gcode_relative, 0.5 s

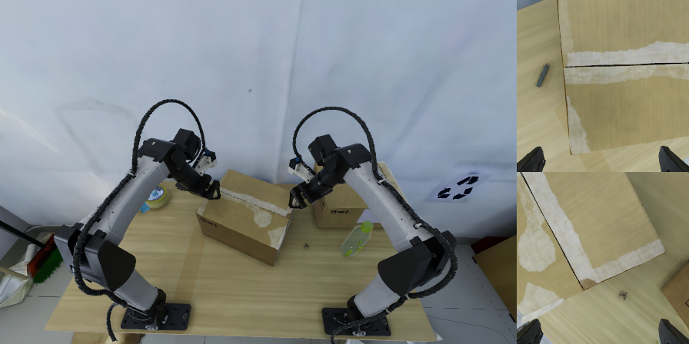R 296 -136 243, 13 34 -93, 62 -76 -19, 92. L 313 178 241, 21 -29 -93, -42 -89 19, 92. Camera -109 11 810, 68 0 -74, 2 -100 2

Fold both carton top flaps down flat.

M2
